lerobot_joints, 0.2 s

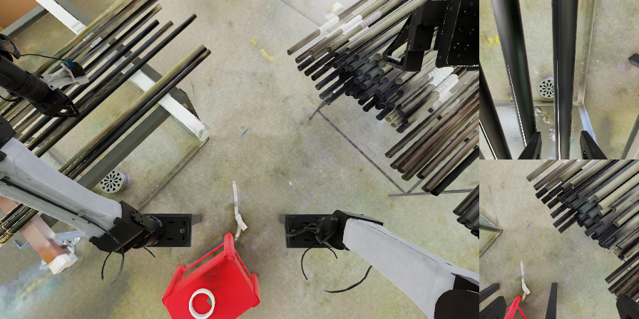R joints -13 77 98 -84 -6 -11, 276 -271 302, 46 1 -89, 0 -100 -1, 95. L joints 38 127 101 -64 0 79, 335 490 27, 0 -1 -100, -66 -76 1, 36. Camera 65 -10 539, 23 1 -97, 0 -100 -1
{"right_j1.pos": -12.5, "right_j2.pos": 77.0, "right_j3.pos": 98.1, "right_j4.pos": -84.1, "right_j5.pos": -6.1, "right_j6.pos": -11.0, "right_grip.pos": 100, "left_j1.pos": 37.7, "left_j2.pos": 127.2, "left_j3.pos": 101.0, "left_j4.pos": -64.1, "left_j5.pos": 0.3, "left_j6.pos": 78.6, "left_grip.pos": 38}

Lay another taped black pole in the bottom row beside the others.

{"right_j1.pos": -12.5, "right_j2.pos": 77.0, "right_j3.pos": 98.1, "right_j4.pos": -84.1, "right_j5.pos": -6.1, "right_j6.pos": -11.0, "right_grip.pos": 100, "left_j1.pos": 37.7, "left_j2.pos": 126.7, "left_j3.pos": 100.5, "left_j4.pos": -64.3, "left_j5.pos": 0.2, "left_j6.pos": 78.4, "left_grip.pos": 37}
